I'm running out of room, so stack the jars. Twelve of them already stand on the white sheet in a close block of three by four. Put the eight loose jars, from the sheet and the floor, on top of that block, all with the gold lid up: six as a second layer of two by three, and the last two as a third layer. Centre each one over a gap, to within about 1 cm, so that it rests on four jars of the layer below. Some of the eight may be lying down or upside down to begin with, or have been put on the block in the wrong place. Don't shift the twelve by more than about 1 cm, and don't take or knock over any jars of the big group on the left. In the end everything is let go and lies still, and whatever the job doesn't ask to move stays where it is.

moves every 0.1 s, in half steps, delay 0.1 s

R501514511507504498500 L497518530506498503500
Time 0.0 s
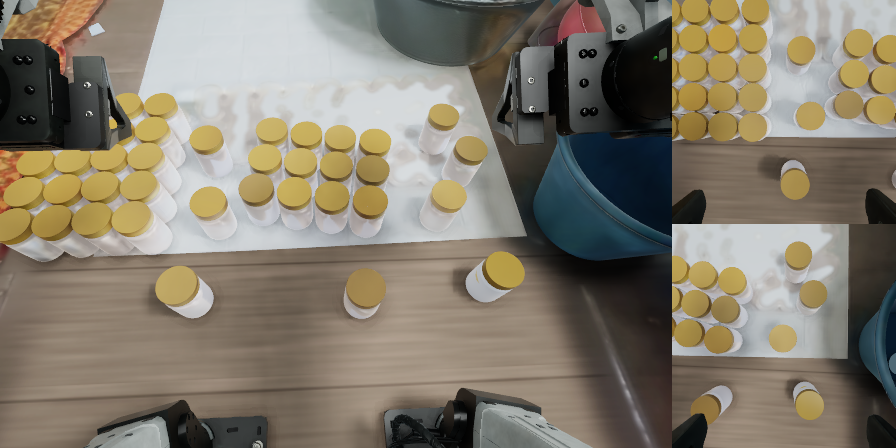C562 R548562307497586550600499508094 L437563302496587549600501506094

R503530524514506496500 L496536561510496504500
R498558526518510498500 L502564591514494505500
R493566526525512496500 L507576612521494503500
R490578523531516498491 L508590626524492503491
R491588525534520498491 L508594634527490503491
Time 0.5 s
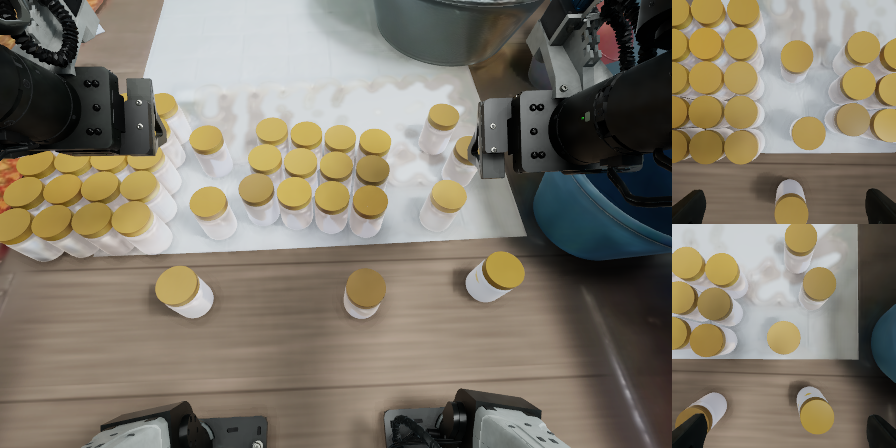C562 R546578308498587550600499505092 L439577312497587549600501505092

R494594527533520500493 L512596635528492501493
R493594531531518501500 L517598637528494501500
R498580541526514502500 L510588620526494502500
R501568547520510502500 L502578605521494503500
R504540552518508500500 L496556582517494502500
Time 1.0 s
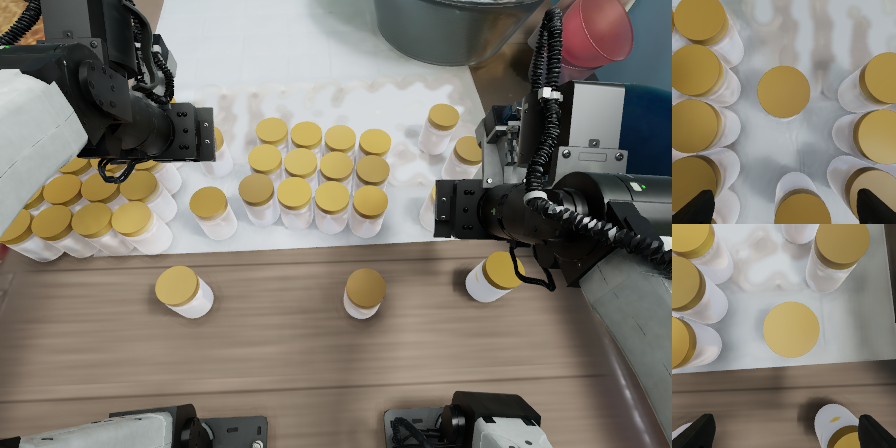C562 R544605307501585553600500498084 L443602331497585553600500505084

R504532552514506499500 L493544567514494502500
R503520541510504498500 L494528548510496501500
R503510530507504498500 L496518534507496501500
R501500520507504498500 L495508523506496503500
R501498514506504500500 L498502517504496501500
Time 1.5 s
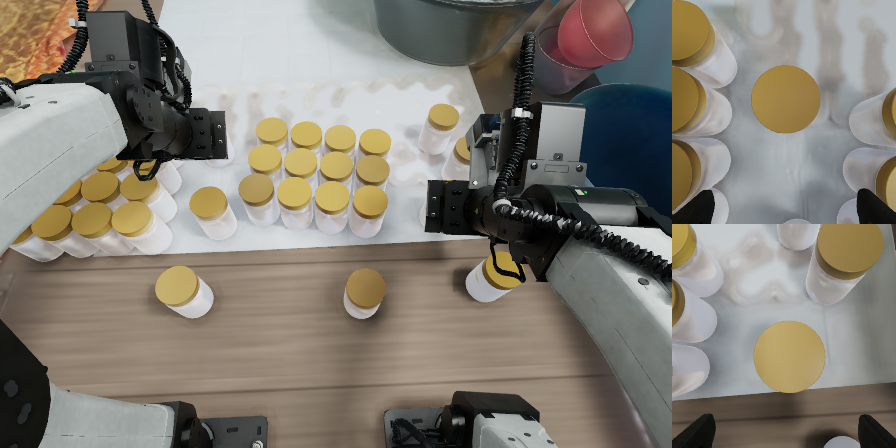C562 R544611312502583556600500497084 L442611340497583556600500506084

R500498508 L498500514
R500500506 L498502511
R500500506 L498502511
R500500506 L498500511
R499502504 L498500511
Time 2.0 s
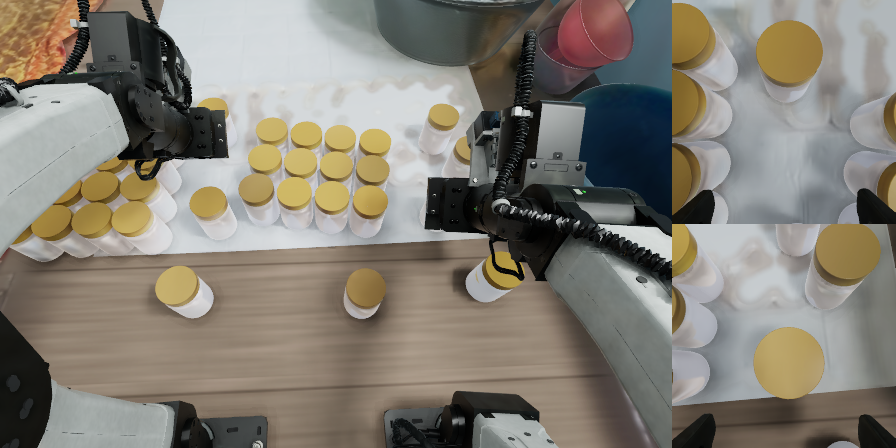C562 R544611313502582557600500496084 L442611340496582556600500507084

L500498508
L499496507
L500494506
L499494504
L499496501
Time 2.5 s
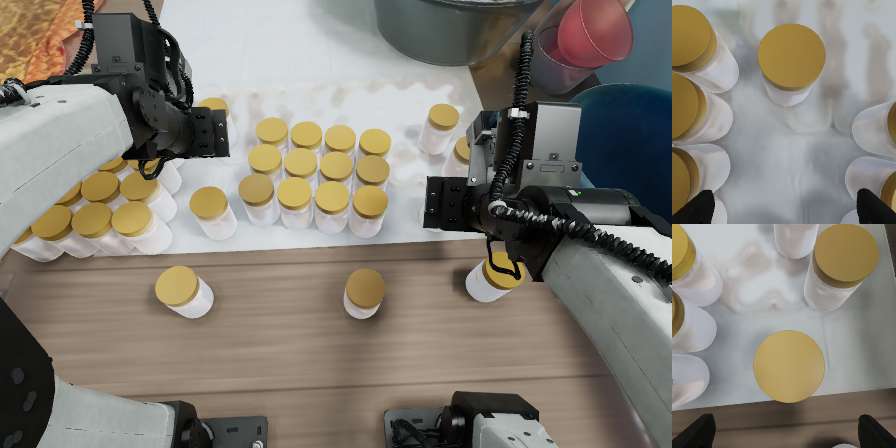C562 R544611314503582558600500495084 L442611341495582557600500508084

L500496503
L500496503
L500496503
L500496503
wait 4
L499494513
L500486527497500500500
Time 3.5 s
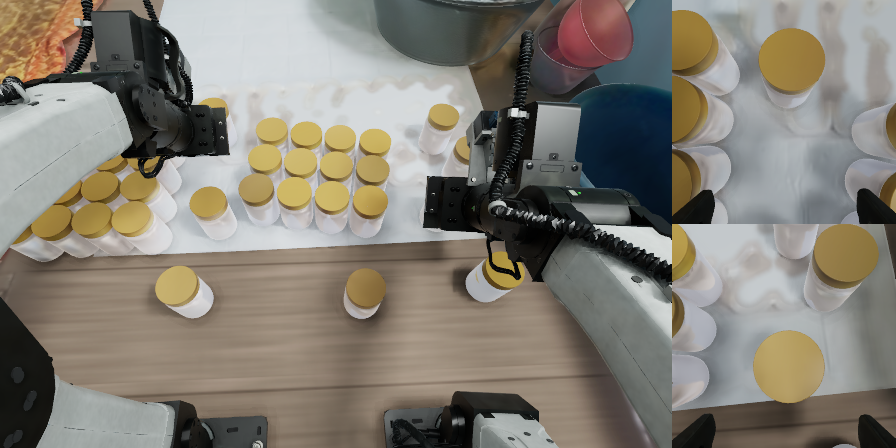C562 R544611314503581558600500495084 L442611342495582558600500508084

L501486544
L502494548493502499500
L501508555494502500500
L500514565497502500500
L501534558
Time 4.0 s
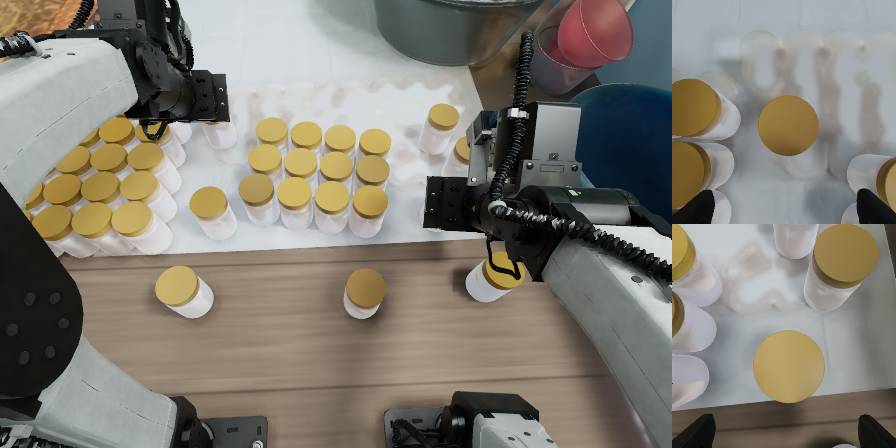C562 R544611314503581558600500495084 L441606356495579562600500507084

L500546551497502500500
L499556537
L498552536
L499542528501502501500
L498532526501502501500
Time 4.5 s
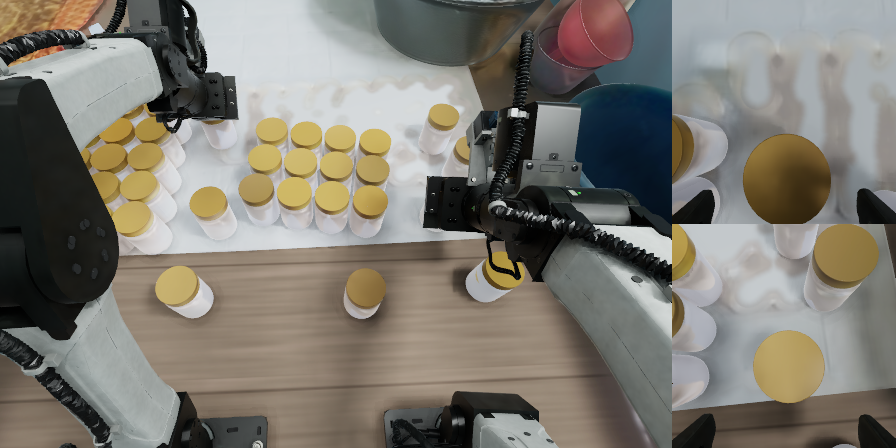C562 R544611314503581558600500495084 L441617365496581559600500507084

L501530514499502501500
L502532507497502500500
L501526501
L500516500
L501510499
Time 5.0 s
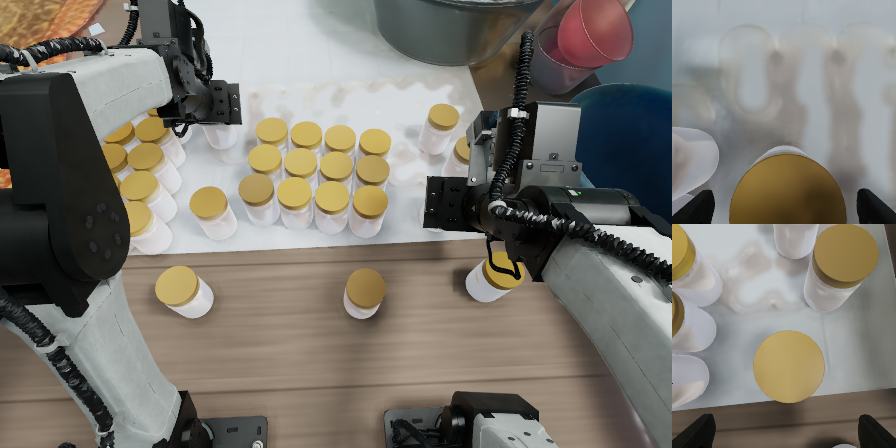C562 R544611314503582558600500495084 L441622367496581558600500507084

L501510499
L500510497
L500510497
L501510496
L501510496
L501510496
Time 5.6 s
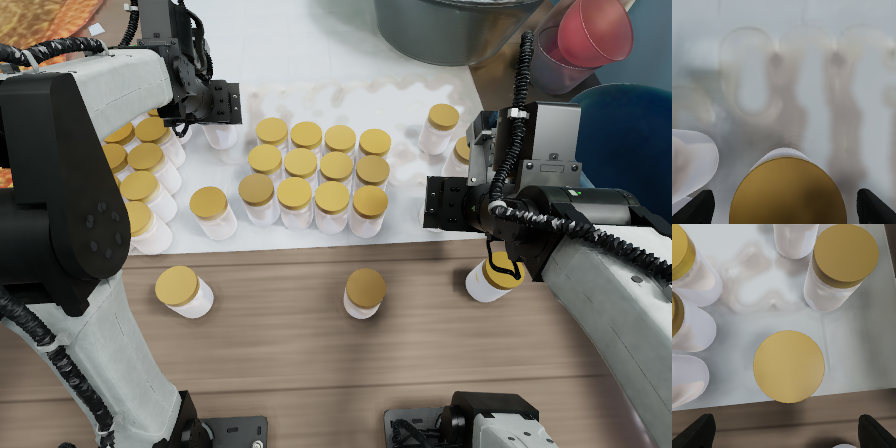C562 R544611314503582558600500495084 L441622368496581559600500507084

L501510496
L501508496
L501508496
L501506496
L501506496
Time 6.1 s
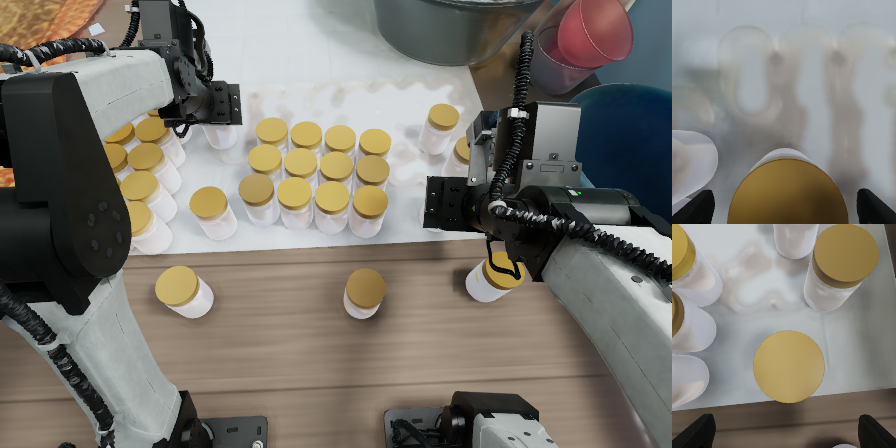C562 R544611314503582558600500495084 L441622368496581558600501507084

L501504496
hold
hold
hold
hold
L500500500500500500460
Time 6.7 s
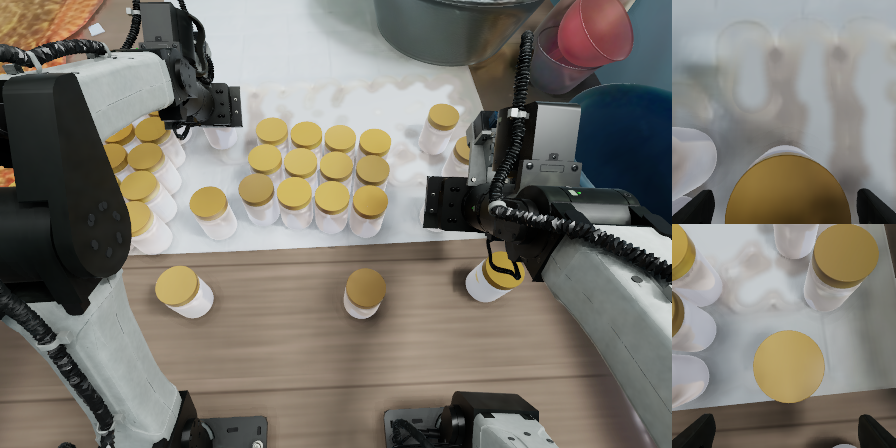C562 R544611314503582558600500495084 L441623367496582558600501506084

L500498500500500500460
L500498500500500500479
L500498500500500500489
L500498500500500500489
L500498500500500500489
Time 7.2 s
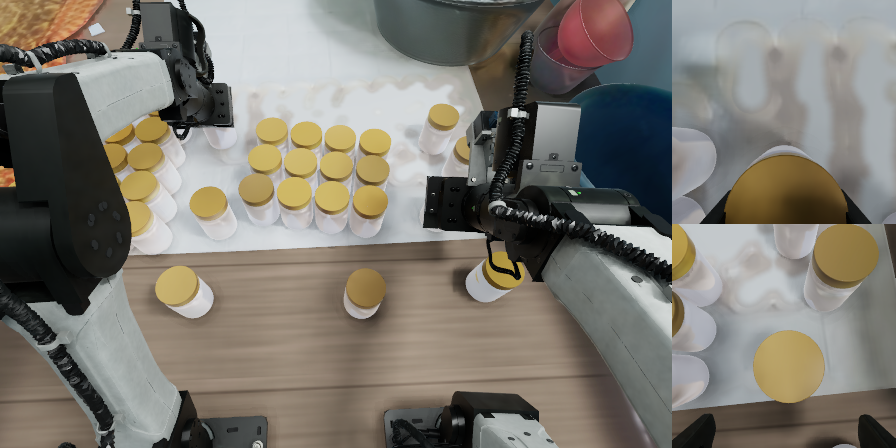C562 R544611314503582558600500495084 L441623367496582558600501506054

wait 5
L507466490497502497490
L516434479495506493490
L527394468494512495490
L538356458497520494490
L557320446505528494490
L575300435511534494490
L595324413511538494490
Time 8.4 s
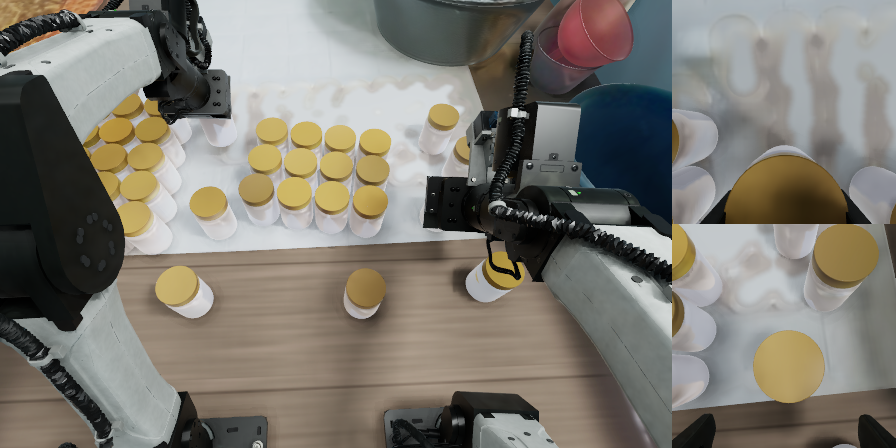C562 R544611314503582558600500495084 L445611361501585552600500499054

L604360397505540494490
L608394395506536497490
L605418398510530498490
L595454410508524500490
L583472424510520501490
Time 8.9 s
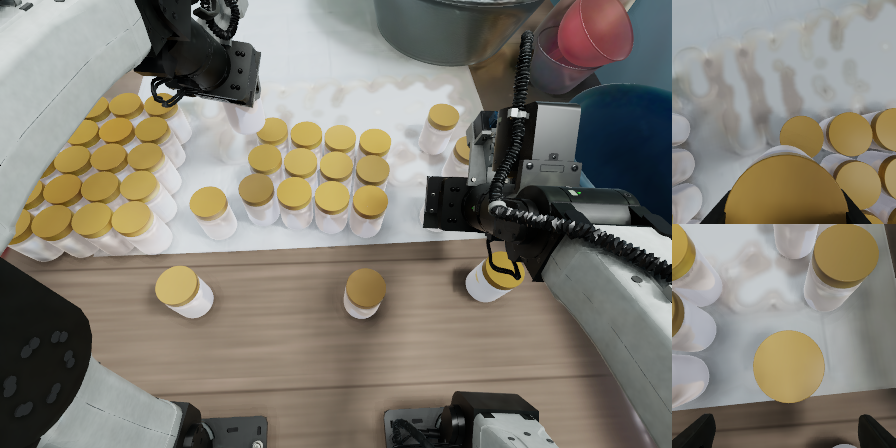C562 R544611314503582558600500495084 L465590346514582555597500476054

L552500463507512501490
L531516498508504500490
L511508524510500498490
L506500532511498499490
L501492528510496498490
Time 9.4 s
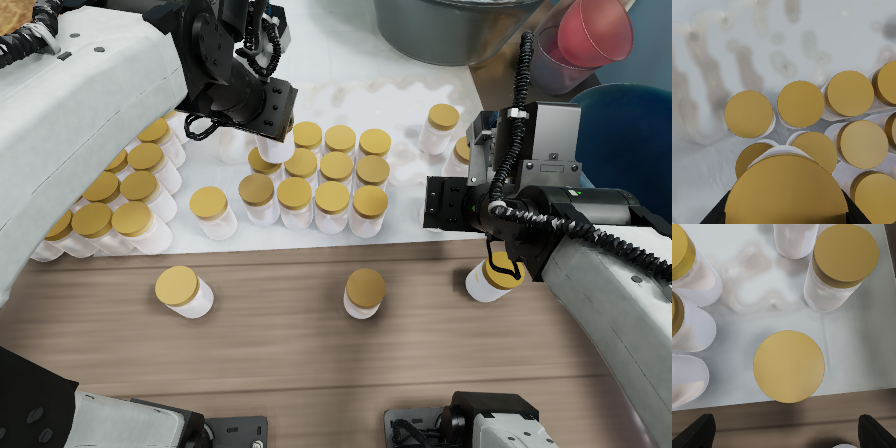C562 R544611314503582558600500495084 L475595338518584551594499467054

L501486523510496498490
L500480518511496499490
L501478517511496499490
L499478516511496499490
L499478516510496498490
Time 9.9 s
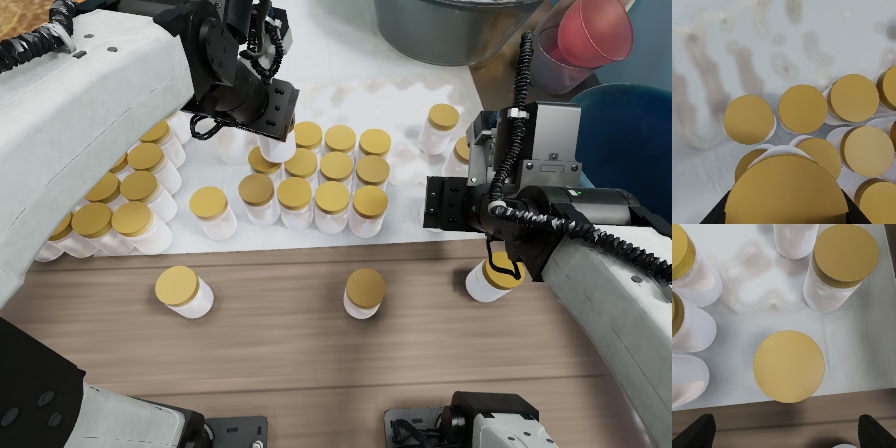C562 R544611314503582558600500495084 L475597339518584551594500467054

L501480514510498498490
L500482508507498498490
L500484506
L500488503
L500488503
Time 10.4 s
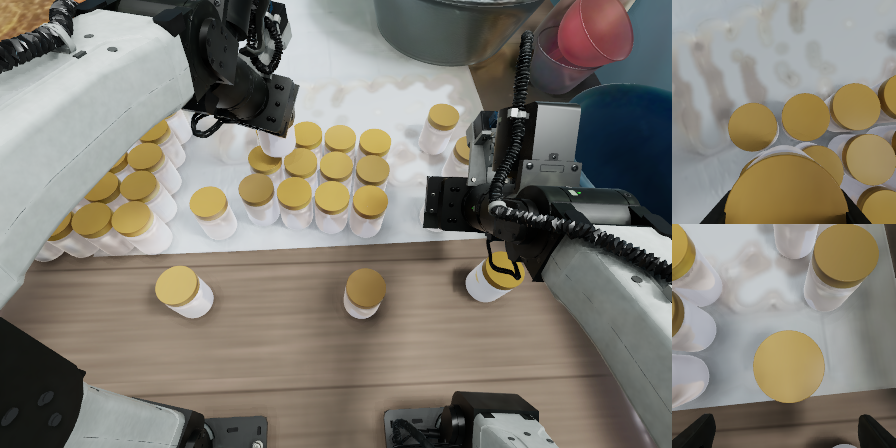C562 R544611314503582558600500495084 L475596341518583553595500468054

L501488501
L501490501
L501490501
L501490501
L500490500
L500492500
L501496499
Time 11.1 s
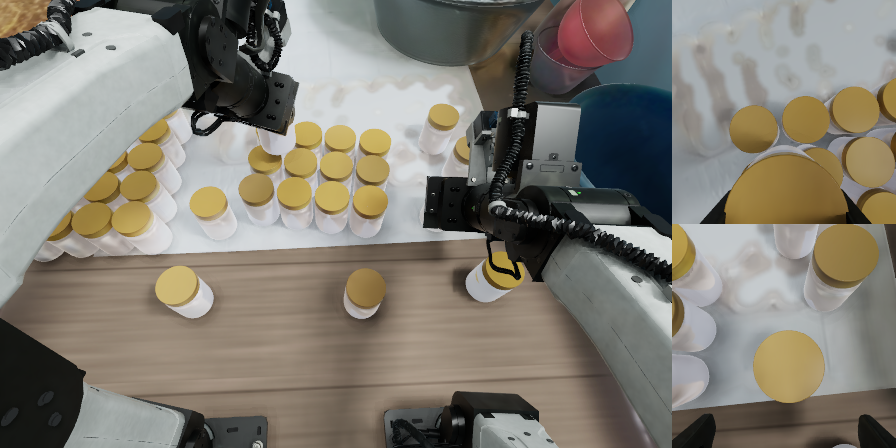C562 R544611314503582558600500495084 L475595341518582554595500468054

L500496497
L500496497
hold
hold
hold
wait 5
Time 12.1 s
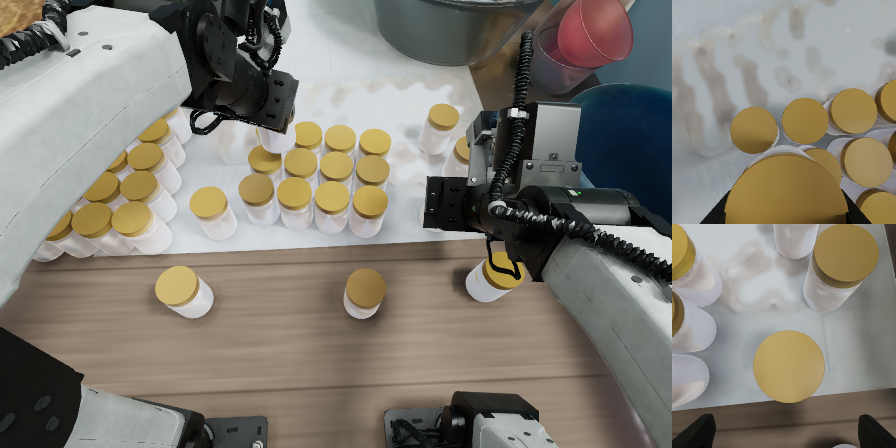C562 R544611314503582558600500495084 L475594341518582555595500468054

hold
R502510515501498499500 L502510507
R504522531506498497500 L504516517503500500490
R505538542 L507522522
R504542549508498497500 L507532528
R505532548510498498500 L507540525
R505520548513498498500 L507548522
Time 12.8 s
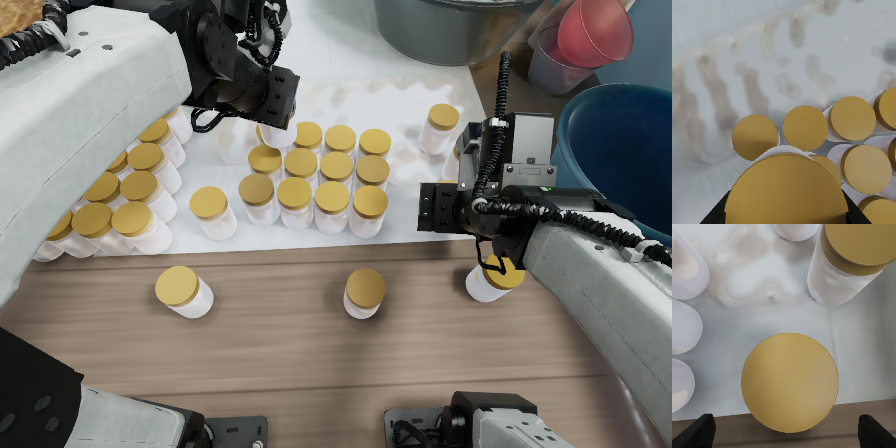C562 R544620316503584554600500495084 L476593343519580558595501468054

R505512539511500497500 L505556518492500503490
R504508531510500498500 L505562515489500503490
R504502525508500497500 L503558511489500503490
R504496520508500497500 L502550510490498502490
R504492517507500498500 L503544508493498502490
